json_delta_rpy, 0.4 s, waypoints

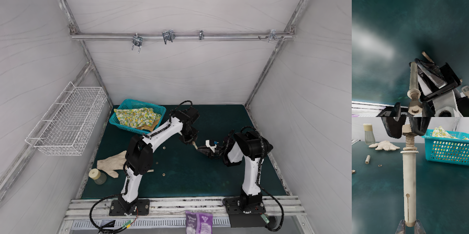R 304 -89 58, 16 98 -10, 99 -15 6, 10. L 302 -42 149, -1 -36 -93, 66 -70 26, 23. Camera -126 68 882, 65 -2 -76, -2 -100 1

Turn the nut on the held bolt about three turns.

{"right": {"position": {"x": -0.2, "y": 0.5, "z": 0.3}, "rotation": {"roll": 0.0, "pitch": -0.2, "yaw": 0.1}, "grip": 0.00}, "left": {"position": {"x": 4.4, "y": -3.0, "z": 3.2}, "rotation": {"roll": 2.7, "pitch": 10.2, "yaw": 30.4}, "grip": 0.00}}
